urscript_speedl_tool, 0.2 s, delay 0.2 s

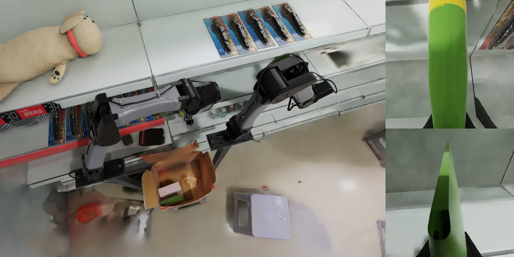R 425 678 558, -17 21 96, 98 2 18, 28. L -42 640 432, -21 66 73, -97 -4 -25, 17. Camera 816, 0 92 39, 100 0 0

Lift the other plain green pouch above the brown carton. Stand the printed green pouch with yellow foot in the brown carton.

speedl(in_tool([0.000, 0.000, 0.000, 0.00, 0.00, 0.00]), a=5) # right
rq_move(255) # right
speedl(in_tool([0.001, -0.001, 0.001, 0.00, 0.00, 0.00]), a=5) # left
rq_move(255) # left
